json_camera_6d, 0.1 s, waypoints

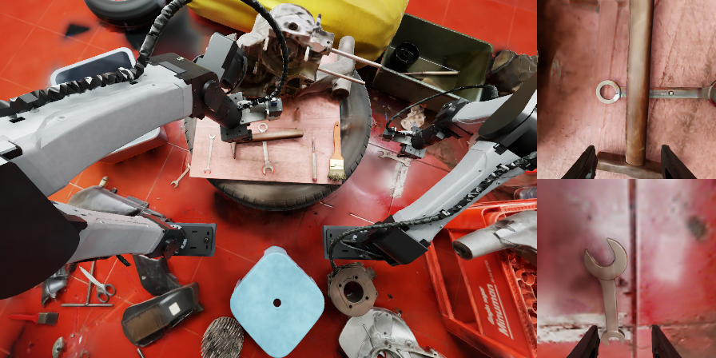R 508 -110 762, 1 18 98, 40 -90 16, 43. L -55 -133 527, 31 6 95, 13 98 -11, 52. Camera 777, -1 -20 -98
{"right": {"position": [0.508, -0.110, 0.762], "rotation": [-0.918, -0.386, 0.085, 0.395, -0.904, 0.163], "gripper": 0.043}, "left": {"position": [-0.055, -0.133, 0.527], "rotation": [0.941, -0.161, -0.299, 0.133, 0.985, -0.110], "gripper": 0.052}}

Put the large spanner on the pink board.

{"right": {"position": [0.507, -0.105, 0.761], "rotation": [-0.915, -0.395, 0.082, 0.404, -0.895, 0.190], "gripper": 0.043}, "left": {"position": [-0.055, -0.132, 0.527], "rotation": [0.938, -0.167, -0.305, 0.136, 0.983, -0.121], "gripper": 0.051}}
